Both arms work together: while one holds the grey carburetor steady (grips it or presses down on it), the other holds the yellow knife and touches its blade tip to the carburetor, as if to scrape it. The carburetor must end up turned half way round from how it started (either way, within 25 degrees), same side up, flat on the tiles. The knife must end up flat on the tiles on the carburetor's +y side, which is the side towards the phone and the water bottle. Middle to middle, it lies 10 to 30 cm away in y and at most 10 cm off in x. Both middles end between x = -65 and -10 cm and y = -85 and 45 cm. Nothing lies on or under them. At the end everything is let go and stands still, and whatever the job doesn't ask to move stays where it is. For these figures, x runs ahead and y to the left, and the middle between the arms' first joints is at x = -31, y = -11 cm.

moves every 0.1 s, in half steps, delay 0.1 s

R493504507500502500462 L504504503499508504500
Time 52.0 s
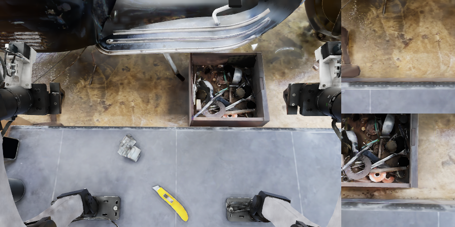C573 R576643307498586550600500504092 L419643304498588548600501501092

R484508511500506500462 L508508503499518508500
R454524518500504502479 L519522505496534513500
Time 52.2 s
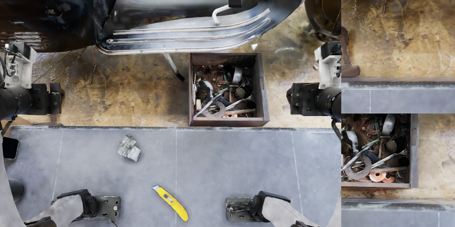C573 R575643307498587550600500504065 L419644304499588548600501500092

R431536525500504502500 L533532510493548519500
R401546521500500502500 L547544510490562523500
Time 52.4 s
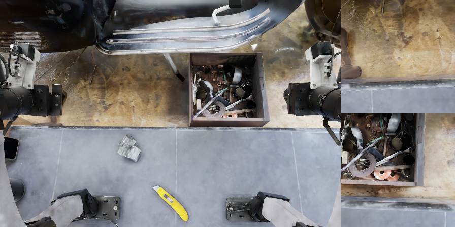C573 R570646308497588548600500507055 L421645304500588547600504493092

R383546516504498501500 L553548509489570527500
R374548502506496501500 L554554505487574526500
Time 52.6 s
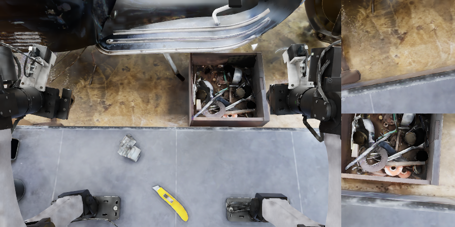C573 R561652308494590544599500512055 L425649305503590544597508478092

R374548490508496501500 L554556503487574526500
R377544473512498502500 L553558499487574526500
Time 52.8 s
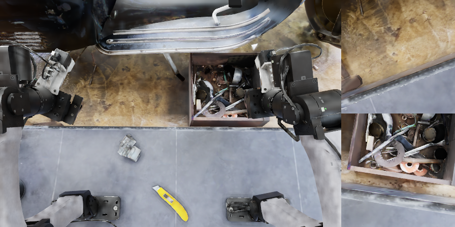C573 R549658307492591541598500519055 L430653305505592540591512461092

R381542463514498502500 L554558495488576524500
R387540450516498503500 L552558491488576524500
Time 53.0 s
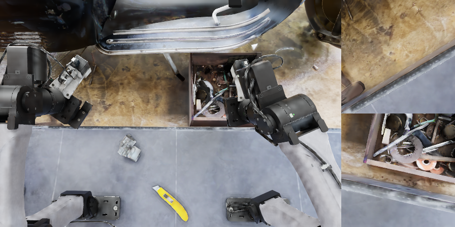C573 R537664303491592539597499525055 L435657304507593535582515444092

R392540443517498505500 L551556487488576522500
R400542430519498507500 L552558483488576522500
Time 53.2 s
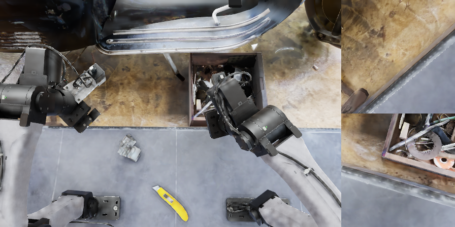C573 R527670297490592539595497531055 L439662304508595531569517430092

R408540421521496510500 L550558478488578520500
R420538413522496512500 L547558474488578520500
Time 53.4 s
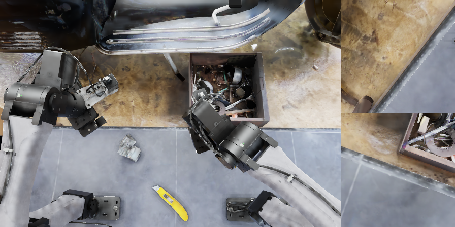C573 R516677287488591539592495539055 L445667302509596525550517415092

R426536410522496516500 L546558469488578520500
R439536404521496518500 L545558465488580520500
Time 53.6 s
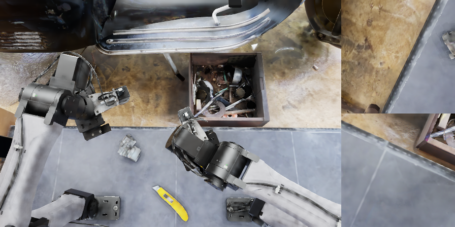C573 R509682277485590541589494546055 L449672300509597521532517407092

R448536402521496522500 L543558463488580520500
R463534398520494526500 L537558460487580518500
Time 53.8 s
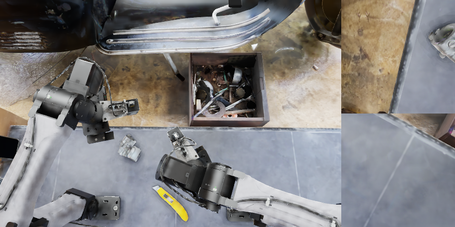C573 R505687267481589542585494552055 L453676297508598517513515402092

R471532398520492528500 L534556457487580518500
R485530398519490532500 L531556453487578518500
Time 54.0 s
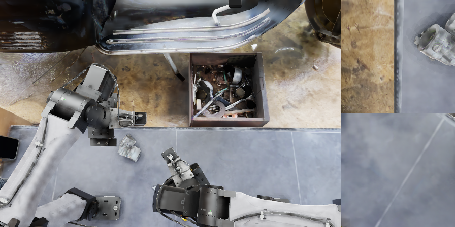C573 R503692256475587544581494558055 L456680294507599513493513401092

R493530399517488533500 L529556448487578518500
R505526412513488531500 L521550447485570516500
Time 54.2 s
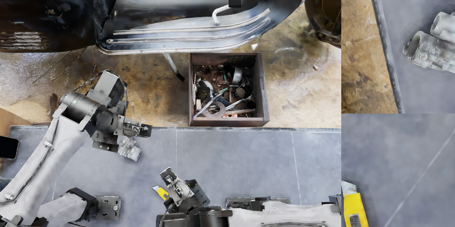C573 R503696248470585544578495563055 L459683292506599510479512403092

R511520425509488528500 L515546450485562516500
R512512451508492522500 L507534459485544514500
